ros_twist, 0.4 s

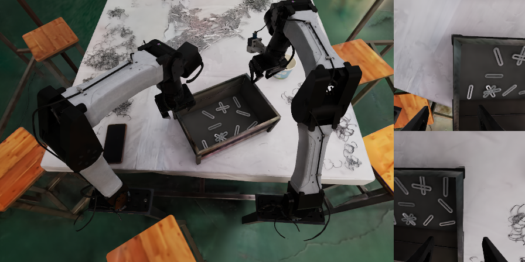R 423 -187 157, -1 13 -99, 46 -88 -12, 61. L 268 95 159, 5 0 -100, 47 -88 3, 62. Camera -83 -5 728, 45 5 -89, 6 -100 -3

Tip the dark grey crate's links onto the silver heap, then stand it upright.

right_twist: {linear: {x: -0.010, y: 0.011, z: -0.140}, angular: {x: -0.05, y: 0.13, z: 0.02}}
right_gripper: {position: 0.043}
left_twist: {linear: {x: -0.002, y: -0.007, z: -0.140}, angular: {x: -0.06, y: 0.11, z: 0.00}}
left_gripper: {position: 0.042}
